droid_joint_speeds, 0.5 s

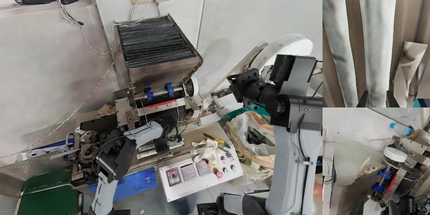R joints -12 77 117 -68 -23 59, 315 -258 486, 88 20 -43, -32 -41 -85, 34. L joints -41 123 89 -56 -3 35, 312 -4 27, 5 3 -100, -97 -24 -5, 22. Camera -73 -6 832, 65 -2 -76, -6 -100 -3

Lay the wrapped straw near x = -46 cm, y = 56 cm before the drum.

[0.00, 0.00, 0.00, 0.00, 0.00, 0.00, 0.63, 0.00, 0.03, 0.01, 0.01, 0.00, 0.03, 0.87]
